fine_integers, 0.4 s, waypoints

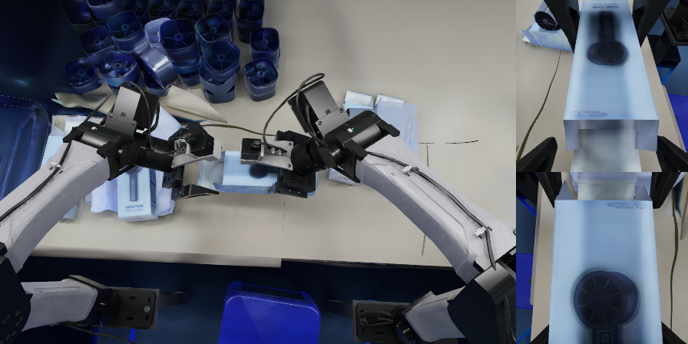R 270 -24 138, -1 52 -86, 100 1 -1, 70. L 270 94 141, 0 -81 -58, -100 -1 1, 92. Camera 53 -4 802, 31 2 -95, 5 -100 0
27004,-2378,13841,-19077,-19147,-5274,7009,27048,9441,14126,16637,-16381,8392,9200

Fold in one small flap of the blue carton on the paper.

27004,-2378,13841,-19217,-19161,-5331,6630,27048,9441,14126,16518,-16394,8411,8851
